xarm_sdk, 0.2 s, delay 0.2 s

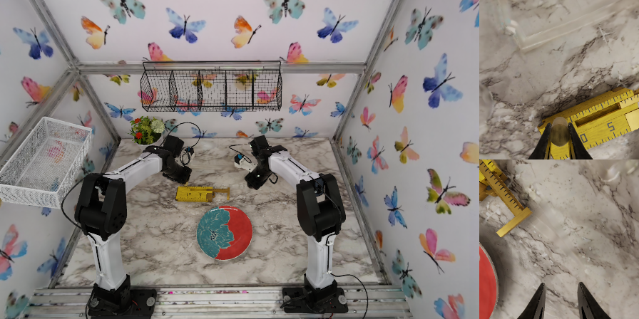R 405 -120 88, 19 26 -95, 77 -63 -2, 33. L 441 159 75, 30 -16 -94, -43 -90 2, 18. Camera -121 -63 884, 63 -1 -77, -1 -100 0
right.set_servo_cartesian([405.1, -120.1, 88.4, -178.7, -18.8, 50.2])
right.set_gripper_position(302)
left.set_servo_cartesian([440.6, 158.8, 75.1, 178.8, -20.2, -24.8])
left.set_gripper_position(169)

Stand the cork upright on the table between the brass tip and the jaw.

right.set_servo_cartesian([404.9, -120.2, 88.1, -178.7, -18.8, 50.2])
right.set_gripper_position(309)
left.set_servo_cartesian([389.3, 60.0, 79.1, 175.3, -32.3, -64.0])
left.set_gripper_position(132)
